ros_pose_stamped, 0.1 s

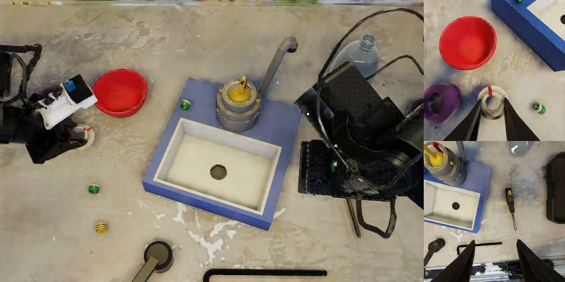R 236 -168 173, 34 -3 -94, -9 -100 0, 65. L 367 243 53, 33 -46 -82, -85 -52 -6, 35. Camera 4 0 696, 48 0 -88, 0 -100 0
right_pose: {position: {x: 0.2358, y: -0.1683, z: 0.1726}, orientation: {x: 0.984, y: -0.043, z: 0.175, w: 0.007}}
right_gripper: {position: 0.0651}
left_pose: {position: {x: 0.3674, y: 0.2426, z: 0.0535}, orientation: {x: 0.828, y: -0.475, z: 0.271, w: 0.121}}
left_gripper: {position: 0.0349}

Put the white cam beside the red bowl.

right_pose: {position: {x: 0.2358, y: -0.1682, z: 0.1727}, orientation: {x: 0.984, y: -0.042, z: 0.174, w: 0.006}}
right_gripper: {position: 0.0663}
left_pose: {position: {x: 0.3576, y: 0.2370, z: 0.0309}, orientation: {x: 0.828, y: -0.475, z: 0.256, w: 0.154}}
left_gripper: {position: 0.0000}
